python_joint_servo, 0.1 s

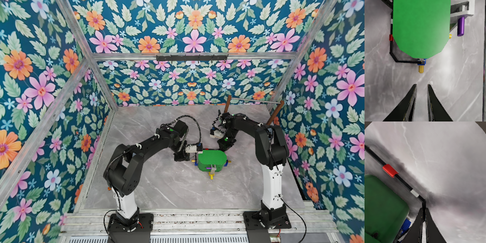R joints 15 124 92 -63 -14 -27, 357 -165 25, -18 19 -97, 64 -72 -26, 5. L joints -33 104 75 -47 23 55, 279 41 93, -5 -44 -90, -100 3 4, 20. Camera -114 71 888, 63 0 -78, -2 -100 -1
right.servo_j([0.270, 2.164, 1.598, -1.106, -0.244, -0.470])
right.gripper.move(0.005)
left.servo_j([-0.576, 1.815, 1.303, -0.825, 0.409, 0.959])
left.gripper.move(0.020)

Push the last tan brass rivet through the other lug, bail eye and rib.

right.servo_j([0.268, 2.189, 1.626, -1.138, -0.249, -0.474])
right.gripper.move(0.000)
left.servo_j([-0.560, 1.790, 1.352, -0.881, 0.426, 0.992])
left.gripper.move(0.019)
